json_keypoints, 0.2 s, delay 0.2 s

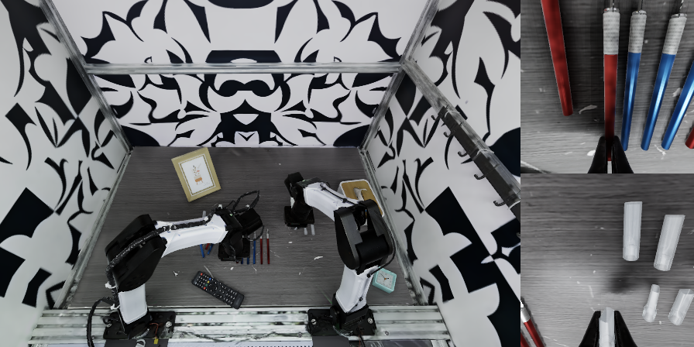R 309 -191 35, 0 6 -100, -1 -100 -6, 11. L 197 21 21, -1 -5 -100, 0 -100 5, 7. Camera -121 -45 885, 63 -2 -78, -2 -100 1
{"right": {"points": [308.8, -197.5, 154.5, 308.7, -175.3, 35.6, 308.5, -205.7, 33.8]}, "left": {"points": [198.1, 26.6, 140.6, 196.5, 7.8, 21.4, 196.6, 34.6, 20.2]}}

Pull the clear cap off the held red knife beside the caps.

{"right": {"points": [305.8, -207.0, 144.4, 304.7, -196.5, 24.5, 304.7, -216.6, 24.4]}, "left": {"points": [196.5, 28.1, 134.3, 196.3, 18.8, 14.2, 196.2, 38.8, 14.3]}}
